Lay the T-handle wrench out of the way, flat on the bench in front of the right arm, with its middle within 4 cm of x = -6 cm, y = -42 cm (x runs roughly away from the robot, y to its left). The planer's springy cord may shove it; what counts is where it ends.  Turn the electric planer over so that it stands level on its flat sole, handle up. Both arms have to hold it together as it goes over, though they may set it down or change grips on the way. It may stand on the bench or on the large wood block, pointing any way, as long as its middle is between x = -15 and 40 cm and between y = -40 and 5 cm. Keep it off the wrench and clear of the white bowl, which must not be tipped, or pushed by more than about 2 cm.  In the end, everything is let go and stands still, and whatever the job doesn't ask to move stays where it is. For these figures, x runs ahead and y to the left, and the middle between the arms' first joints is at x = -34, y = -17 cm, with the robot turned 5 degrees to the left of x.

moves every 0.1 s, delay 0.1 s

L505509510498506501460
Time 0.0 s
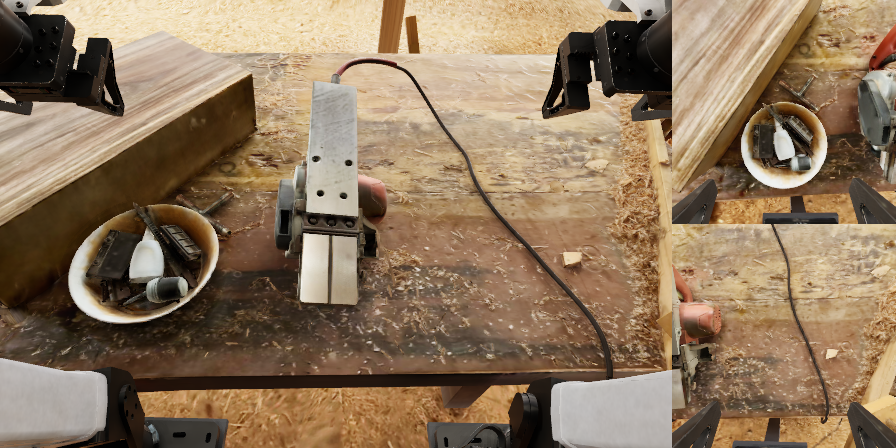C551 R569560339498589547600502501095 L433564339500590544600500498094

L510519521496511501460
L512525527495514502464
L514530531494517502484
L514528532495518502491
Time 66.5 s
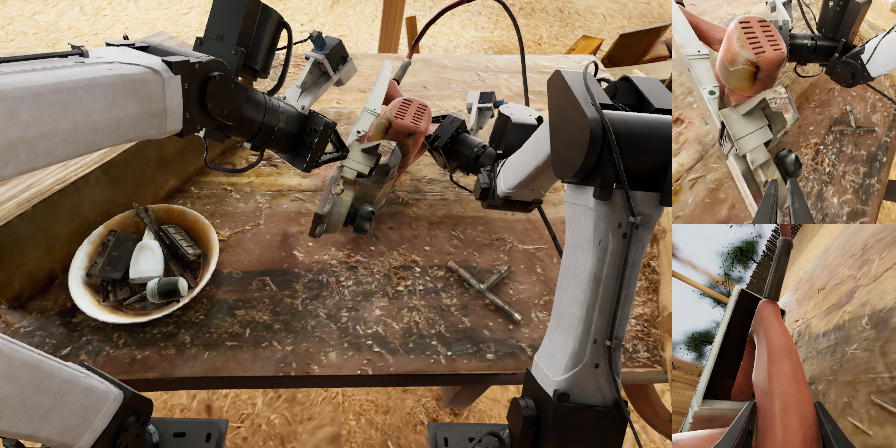C551 R543616405437513576548584526043 L506590351566565539561484423010

R505505503 L500519477518497538500
R505505503 L497521482518497539500
R506505503 L494522486518497539500
R505505503 L491524492518498539500
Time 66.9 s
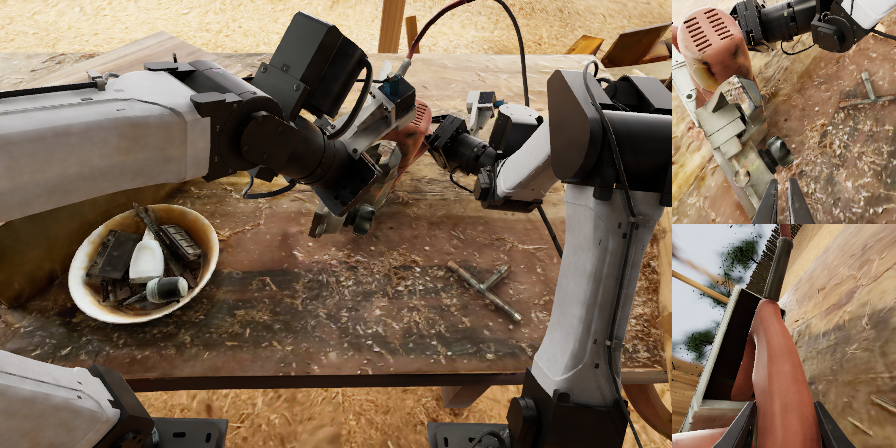C551 R543616405437513576548584526043 L512592340547573550556519419010

R505505503 L491525496518498540500
R505505503 L491529501517499541500
R505505503 L492528503517501541500
R506505503 L493523508518502540500
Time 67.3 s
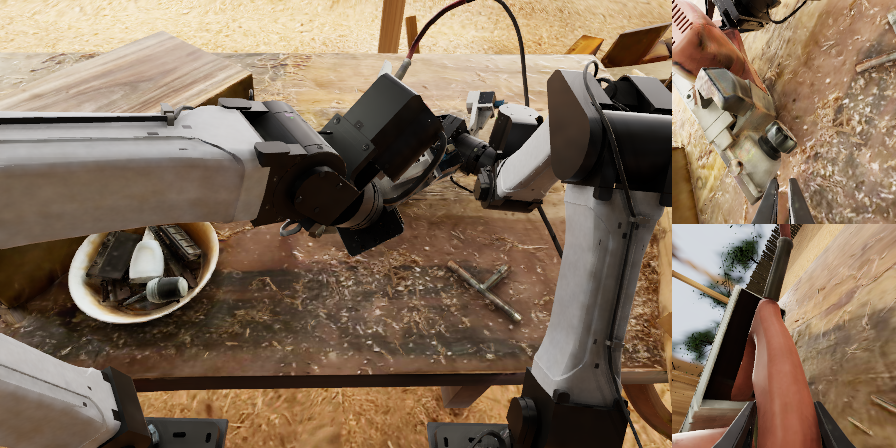C551 R543616405437513576548584526043 L514599335525575561540549423010

R505505503 L495519510519503539500
R505505503 L496519512518504539500
R505505503 L496521513518505539500
R506505503 L496519513517505537500
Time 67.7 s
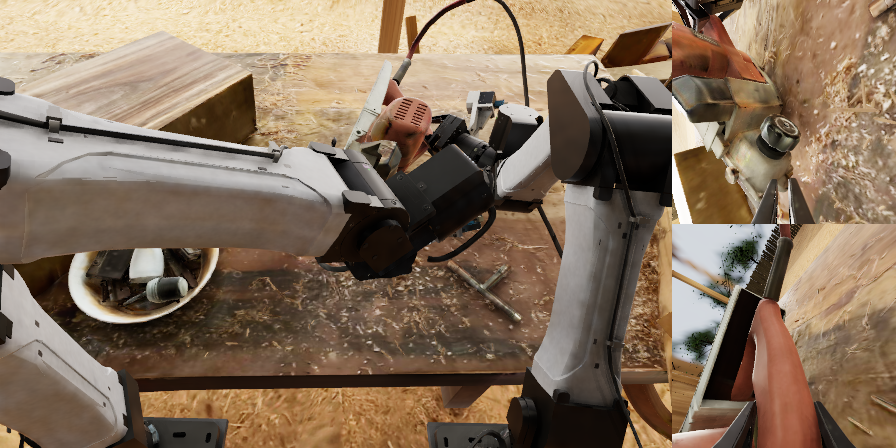C551 R543616405437513576548584526043 L514607335505570571513570430009

R505505503 L497517512516505535500
R505505503 L499512511515504531500
R505505503 L501510511514504528500
R505505503 L500507510513503524500
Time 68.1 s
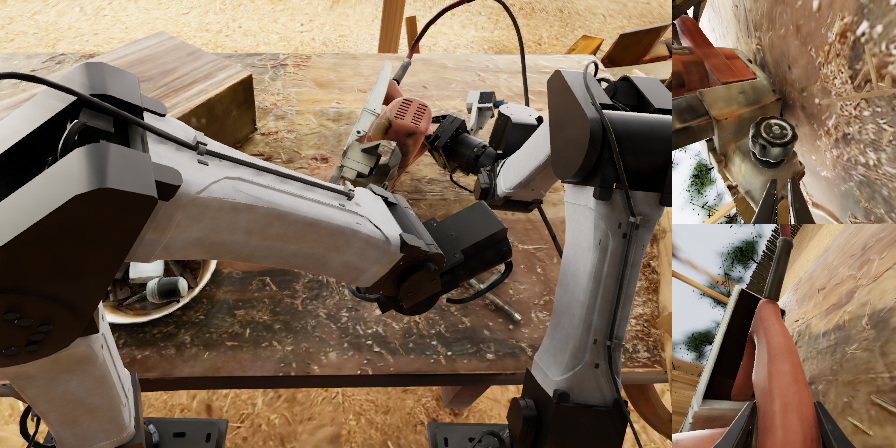C551 R543616405437513576548584526043 L514614337491561579485578439009

R505505503 L500506509511503521500
R505505503 L499504507510502518540
R505505503 L500504506509501515540
R505505503 L499502505507500512540
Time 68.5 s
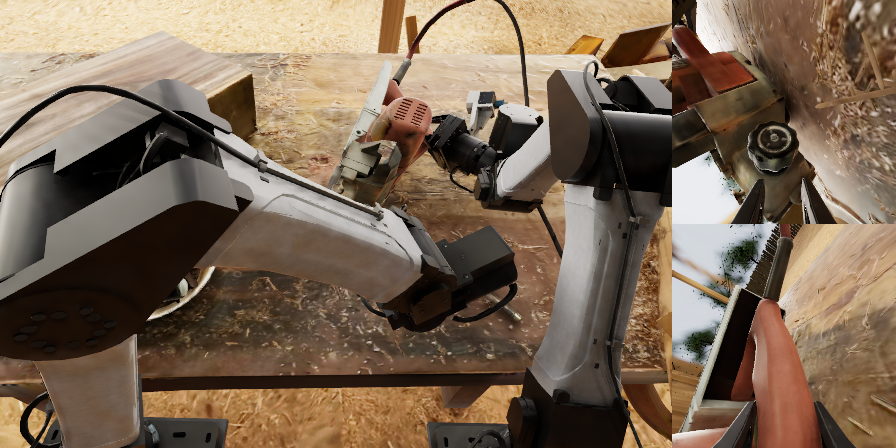C551 R543616405437513576548584526043 L515617338486553584470578446038

R505505503 L499501505505500509537
R505505503 L498500505504499507528
R505505503 L498501504504499506510
R505505503 L498501504504499506500
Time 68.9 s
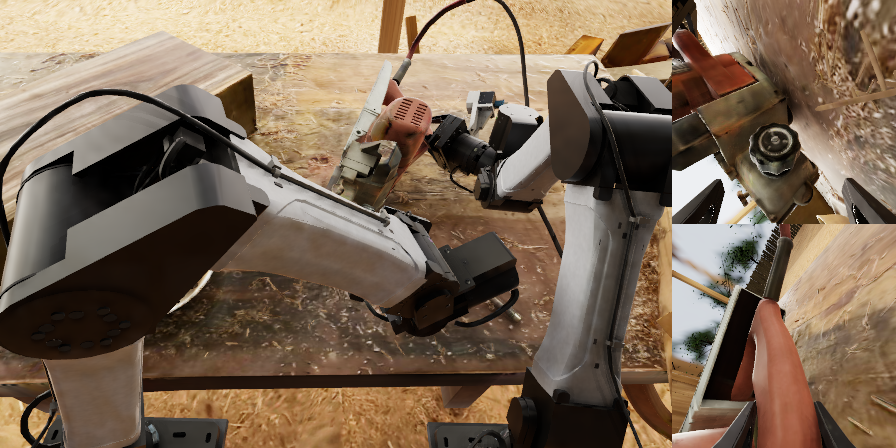C551 R543616405437513576548584526043 L515617338485550585466578448085

R505505503 L497501504504498506500
R505505503 L497501503503499506500
R505505503 L497501501502499504500
R505505503 L497501500501499503500
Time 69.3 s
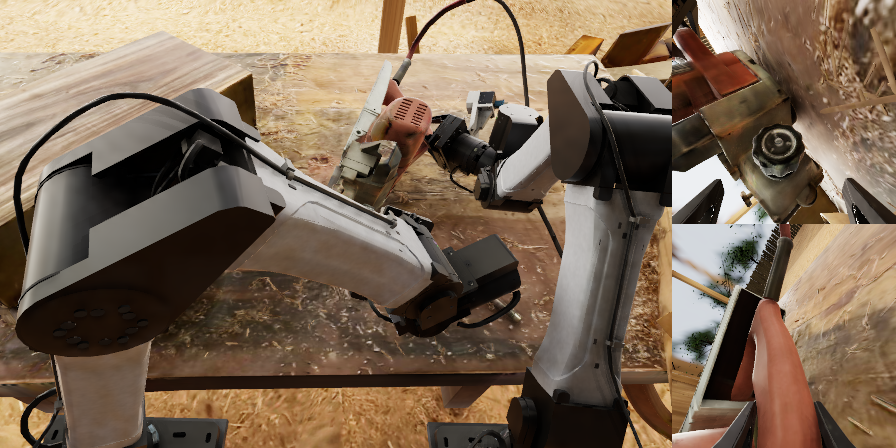C551 R543616405437513576548584526043 L515617339483547586464579450085

R505505503 L498501499
R505505503
R505505503
R505505503
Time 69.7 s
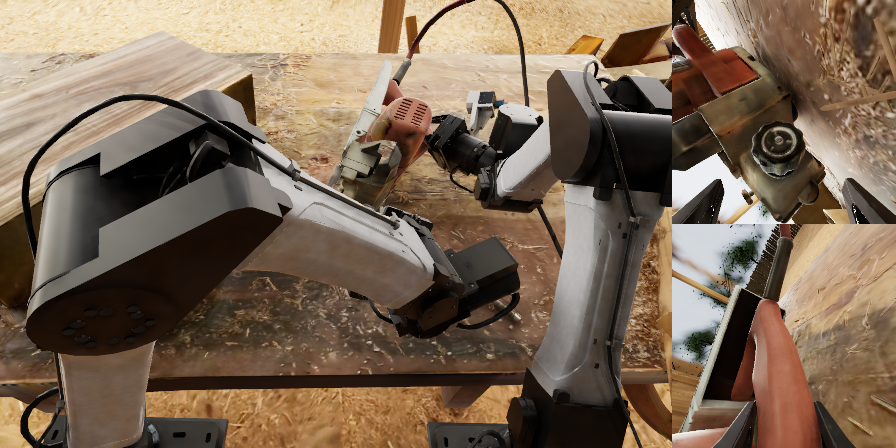C551 R543616405437513576548584526043 L515617340481546587463578451085

R505505503
R505505503
R505505503
R505505503 L498504511
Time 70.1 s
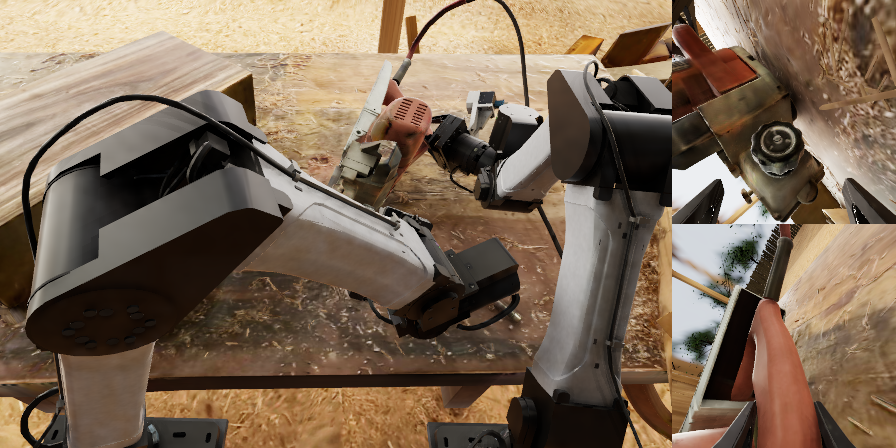C551 R543616405437513576548584526043 L515617339481546587463579450085

R505505503 L496508519498500500500
R505505503 L495510521
R505505503 L493514522497501502500
R505505503 L495516517497502502500
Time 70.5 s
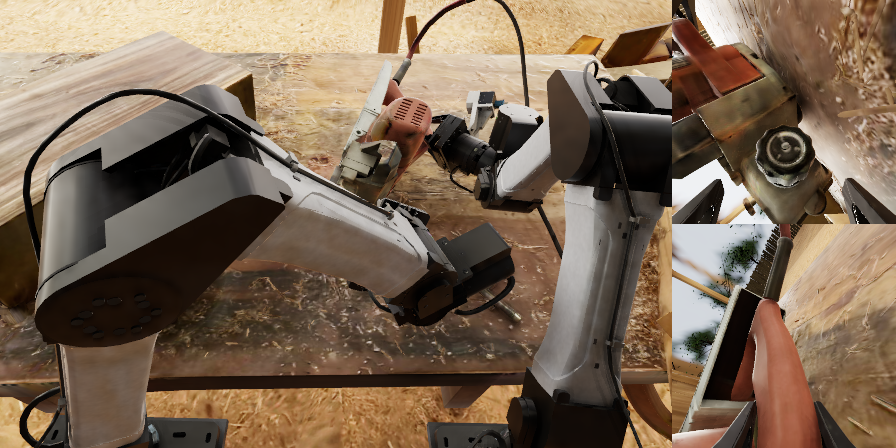C551 R543616405437513576548584526043 L514617344480545587464579450085

R505505503 L496516513497503502500
R505505503 L497513509497503501500
R505505503 L498512508497502501500
R505505503 L498511508498502501500
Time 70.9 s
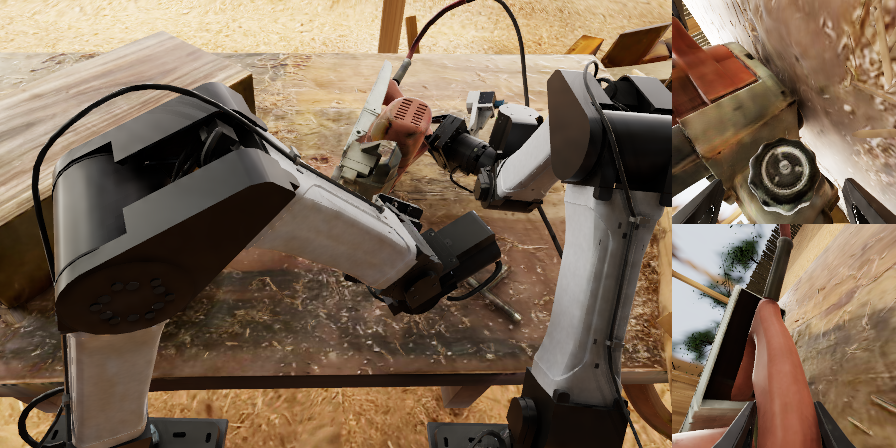C551 R543616405437513576548584526043 L513619348480546587463579450085

R505505503 L497512509498502501500
R505505503 L496511510
R505505503 L496511510497502500500
R505505503 L497510507497502500500
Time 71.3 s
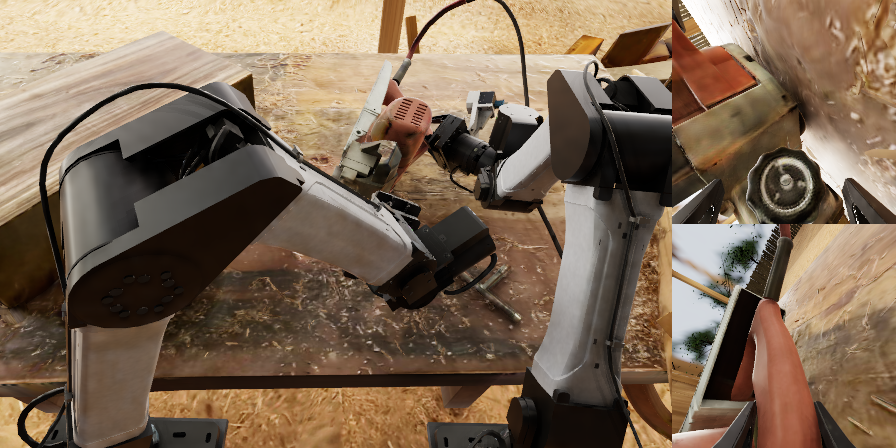C551 R543616405437513576548584526043 L513621350480545587463579450085

R505505503 L498509503497502500500
R505505503 L498509501497502501500
R505505503 L497509500497502501500
R505505503 L497509500498501501500
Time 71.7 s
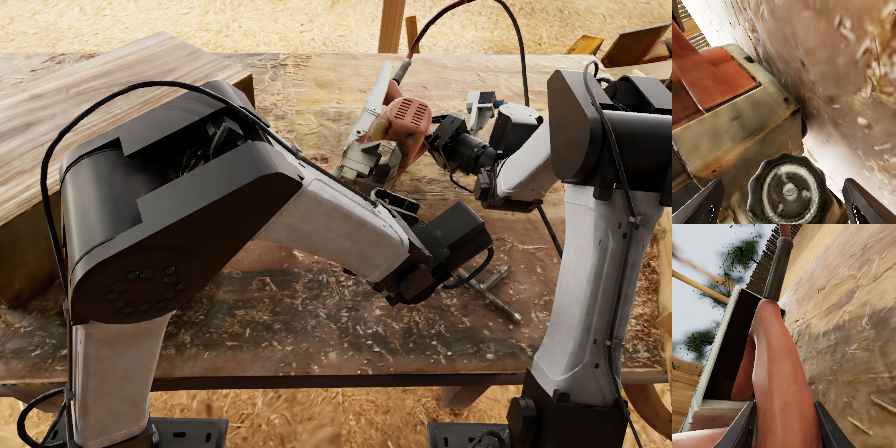C551 R543616405437513576548584526043 L513621351481546587463579450085

R505505503 L497509500
R505505503 L497507501
R506505503 L498504501
R505505503
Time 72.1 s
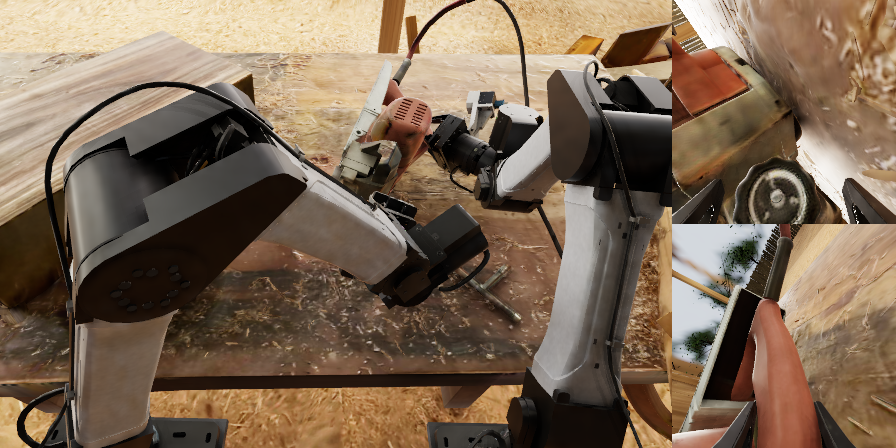C551 R543616405437513576548584526043 L512623351481547586462577449085

R505505503
R505505503
R505505503
R505505503
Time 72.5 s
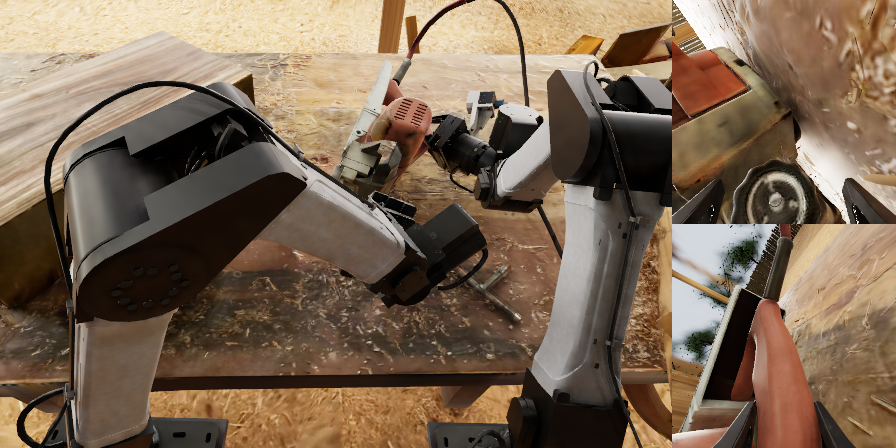C551 R543616405437513576548584526043 L512623352481547586462577449085

R505505503 L500500500500500500460
R505505503 L500500500500500500460
R505505503 L500500500500500500460
R505505503 L498503497498501502460
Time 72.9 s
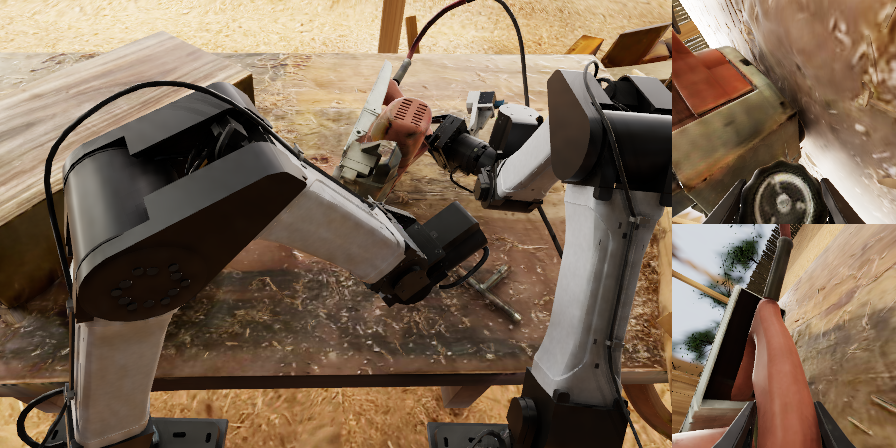C551 R543616405436513576548584526043 L513622352481546587464579450052

R505505503 L498503497498501502460
R505505503 L498503497498501502460
R505505503 L498503498
R505505503 L498503498
R505505503 L499502498
R505505503 L499502498
R505505503 L499502498
R505505503 L499502498
R505505503 L499502498
R505505503 L499502498
R505505503 L499501498
R505505503 L499501498
R505505503 L499501499
R505505503 L498501499
R505505503 L498501499
R506502503498502497490 L500498497497500498490
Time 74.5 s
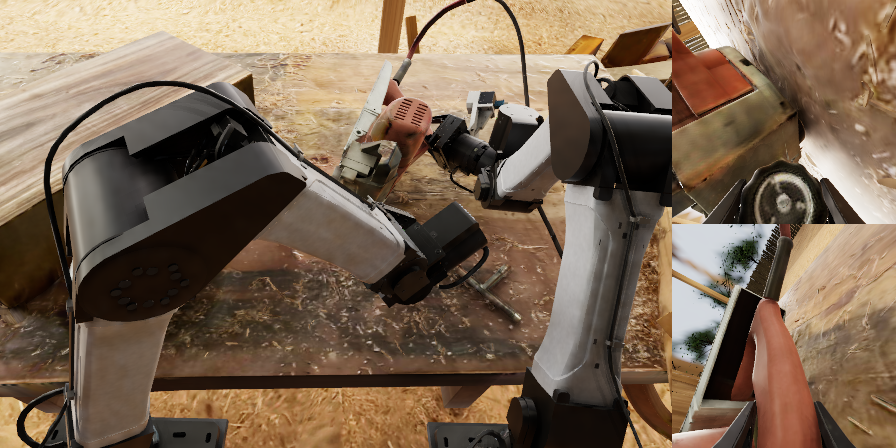C551 R543616405436513576548584526043 L513622352482546587464579450052

R506499502497502494490 L502495496496500495490
R507492500495501488490 L505490494494499489490
R508485500493501482490 L508485493494498483490
R508479500493501478490 L513481491494497478490
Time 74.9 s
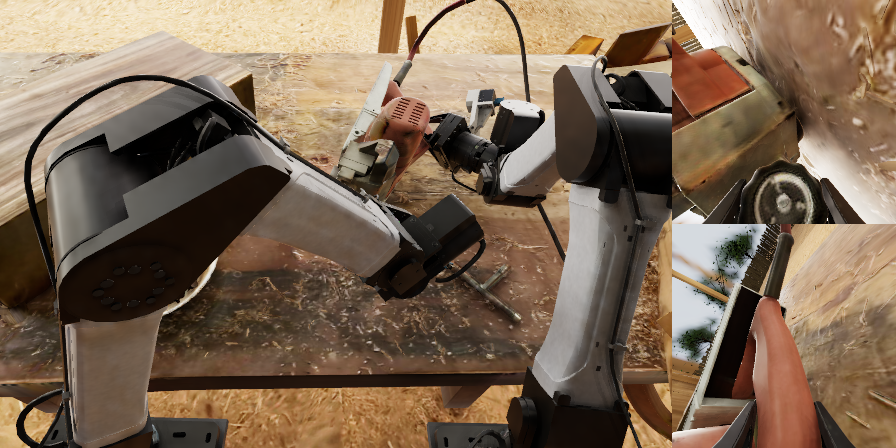C551 R543615404436519575551583522043 L512622352483551584466577446052

R508474501495500476490 L517478491495496475490
R507467503498500474490 L522474491495495471490
R507461506500501472490 L526470493495495468490
R507456509502501470490 L529466494495494465490
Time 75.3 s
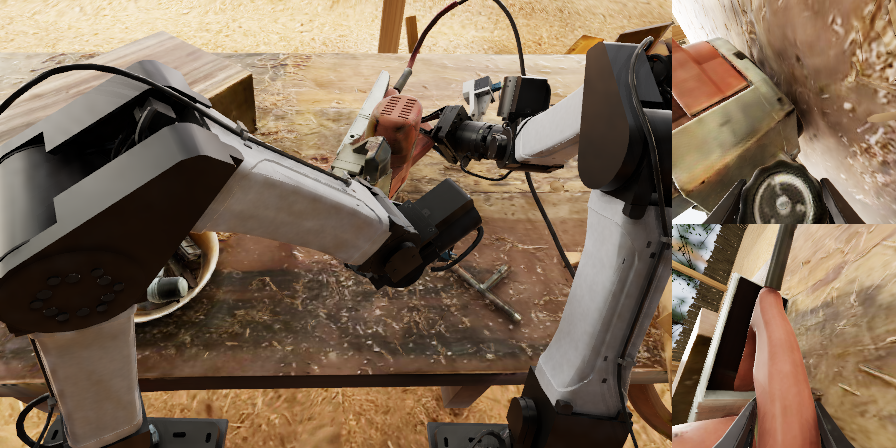C551 R543614401437539567562577513042 L511619349488560579475576439052

R508449511505501468490 L530464495496493463490
R507445513508500467490 L531467496496493462490
R506441515512498466490 L532469497498493461490
R507441516514498465490 L534470499499493460490
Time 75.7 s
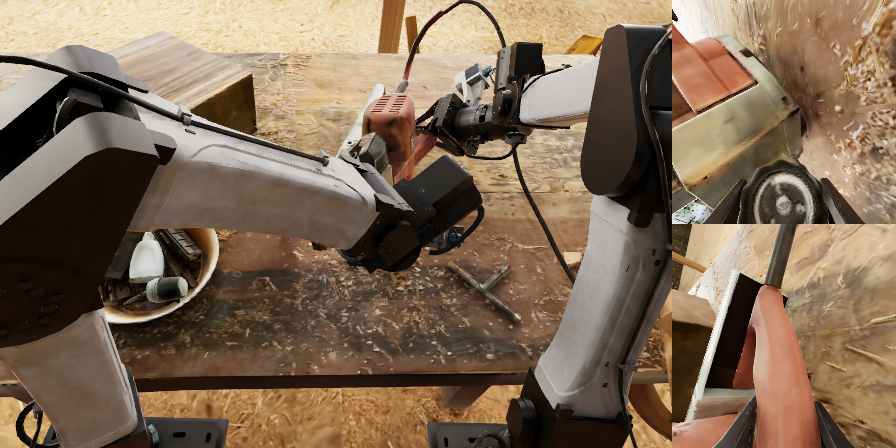C551 R542612399443560557575566506043 L513615345497568573491573432051

R507441517515497465490 L536471500500493459490
R509443517516497464490 L538472500500493458490
R510445517516497464490 L540473501500494457490
R511450517517497463490 L541476502501494456490
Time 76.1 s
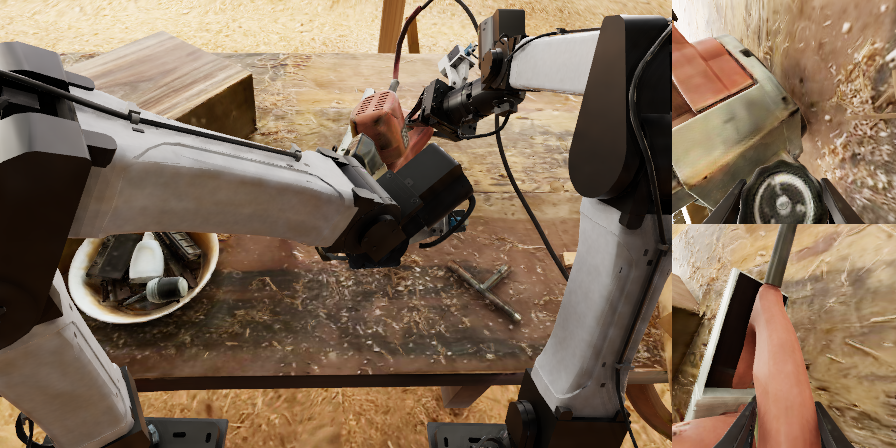C551 R539608398453573550586549509043 L514614343506572570510569428051

R512454517517497463490 L542479503502495456490
R513460517517497462490 L544482504502496455490
R516466516516497460490 L547485504501497453490
R518473517515499459490 L547487505500498452490
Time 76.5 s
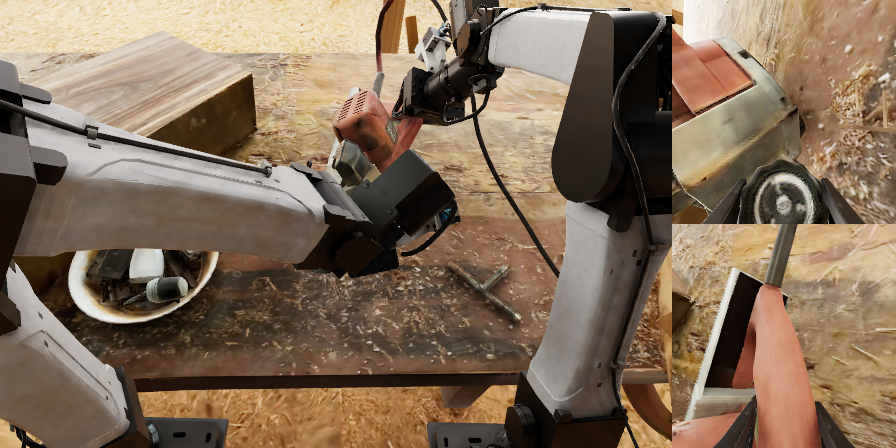C551 R532603398462579548593533518043 L513614341514569571527566430051

R519479517514500456490 L546490506499500450490
R519487518512501454490 L544493506498501449490
R500500500500500500490 L500500500500500500490
R500500500500500500490 L500500500500500500490
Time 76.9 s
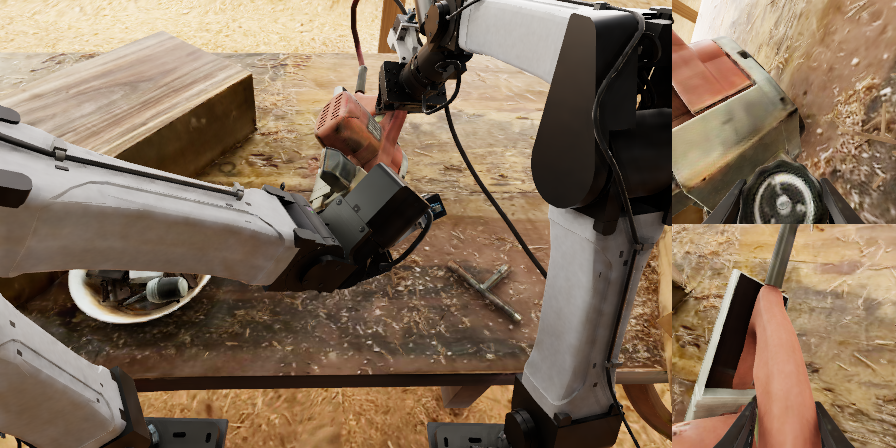C551 R525600398473583549595517524043 L512614340521564574543562434051

R505499497 L506497500499502505490
R503496497 L504499500499500505490
R501496498 L503499500500499504490
R501495498501500497490 L503499500501499503490
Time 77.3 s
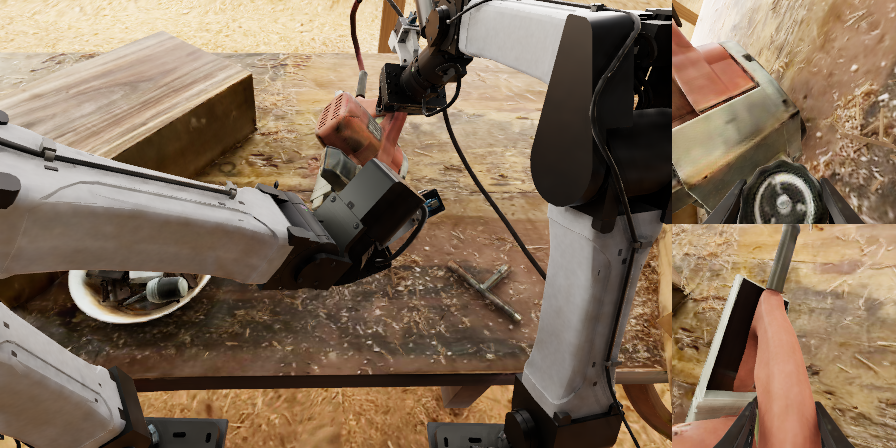C551 R526601398471582549595520523043 L512614340523565573543560433051

R501495498501500497490 L503499500
R501495498501500497490 L503499500
R496494498499500491490 L501498500500500496490
R492493497498500484490 L498497499498500489490
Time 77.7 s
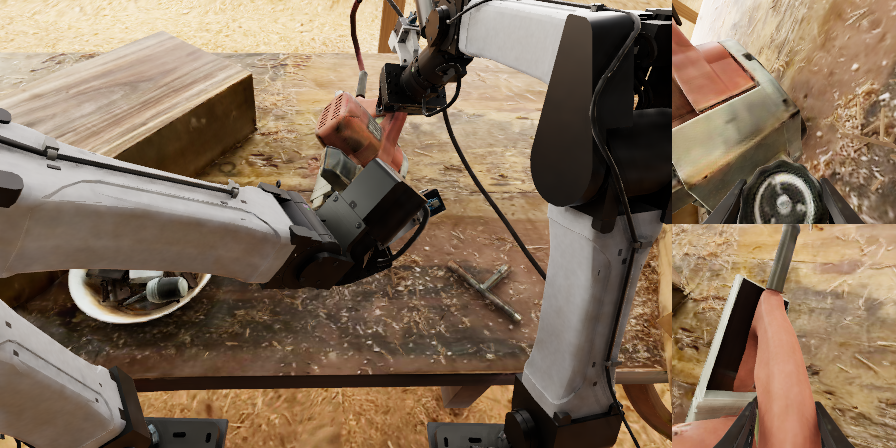C551 R526601398471582549595520523043 L512614340522565573543561433051

R489493497497500479490 L495497498497501483490
R488494497498501475490 L494498498496501479490
R489496496498501474490 L495498497496502477490
R491497496497502473490 L496500497497502477490
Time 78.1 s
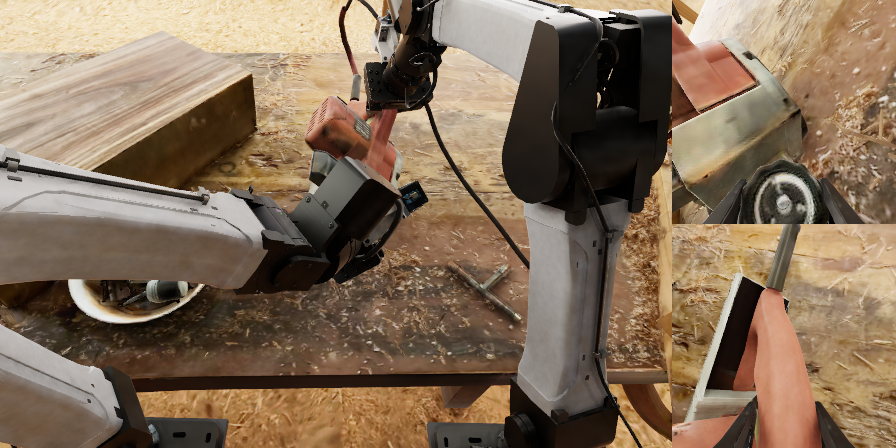C551 R521601399483587546597507523043 L509614340530563571552552432051

R492499496497502473490 L497501496497503476490
R495500495496503472490 L498502496497504477490
R498502493496504473490 L499503495497505477490
R500504491496505473490 L501504494498506478490
